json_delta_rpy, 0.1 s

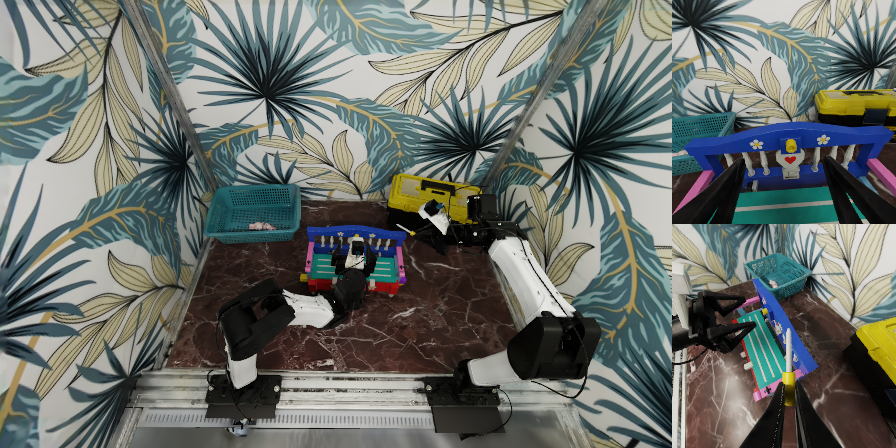R 361 -187 262, 41 70 -58, 86 -51 -1, 12. L 354 0 214, 100 -7 0, -7 -100 -5, 82. Camera -114 68 893, 63 -1 -78, 0 -100 2

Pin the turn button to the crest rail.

{"right": {"grip": 0.00}, "left": {"position": {"x": -4.7, "y": 4.7, "z": 1.0}, "rotation": {"roll": 3.3, "pitch": 1.7, "yaw": -0.9}}}
